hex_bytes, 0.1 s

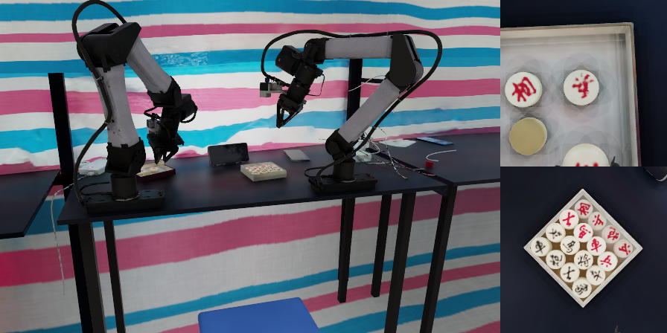R 98 200 1137, -41 90 17, 39 0 92, 33. L -289 323 1145, -32 88 36, 77 2 64, 24. Camera 377, 0 29 96, 100 0 0

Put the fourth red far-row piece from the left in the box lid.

800800800800800800A797FE7FC7FE8067F7802CD2
